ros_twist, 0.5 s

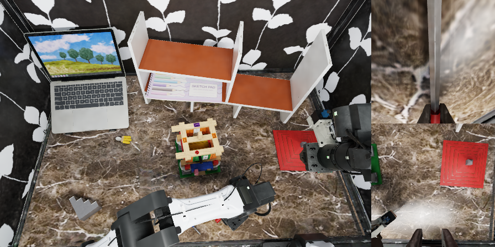R 230 -297 249, 37 1 -93, 1 -100 0, 24. L 122 -95 23, -3 2 -100, -80 -60 1, 12. Camera 22 40 818, 49 -2 -87, -3 -100 1

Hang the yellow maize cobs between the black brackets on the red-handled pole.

right_twist: {linear: {x: 0.000, y: 0.000, z: 0.000}, angular: {x: 0.00, y: 0.00, z: 0.00}}
right_gripper: {position: 0.025}
left_twist: {linear: {x: 0.150, y: -0.023, z: 0.256}, angular: {x: -1.28, y: 0.01, z: 0.77}}
left_gripper: {position: 0.000}
